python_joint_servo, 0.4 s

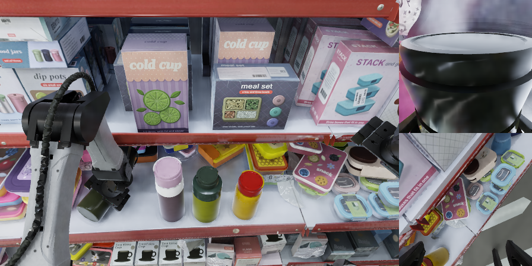R joints -36 66 45 -27 -2 19, 268 -414 360, 57 -37 -74, -73 -64 -25, 93. L joints -4 142 60 6 -34 24, 375 297 50, 23 55 -80, -34 -73 -60, 92. Camera -86 3 757, 73 -3 -68, -3 -100 1
right.servo_j([-0.626, 1.150, 0.781, -0.464, -0.032, 0.340])
right.gripper.move(0.093)
left.servo_j([-0.076, 2.483, 1.041, 0.100, -0.602, 0.425])
left.gripper.move(0.092)

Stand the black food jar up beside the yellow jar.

left.servo_j([-0.077, 2.493, 1.055, 0.097, -0.598, 0.432])
left.gripper.move(0.090)
